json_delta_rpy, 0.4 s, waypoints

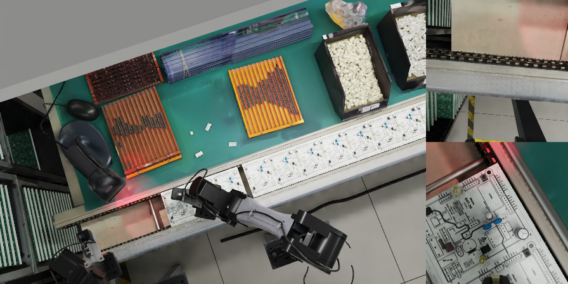R 233 27 33, 26 44 -86, 87 -49 1, 7. L 142 320 104, 17 2 -99, 10 -100 0, 30. Camera 149 -5 1337, 18 -6 -98, -33 -94 0

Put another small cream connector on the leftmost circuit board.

{"right": {"position": {"x": 2.9, "y": -0.7, "z": -12.7}, "rotation": {"roll": 1.4, "pitch": -0.5, "yaw": 0.0}, "grip": 0.02}, "left": {"position": {"x": 0.7, "y": 0.0, "z": 0.9}, "rotation": {"roll": 0.1, "pitch": 0.1, "yaw": 0.1}}}
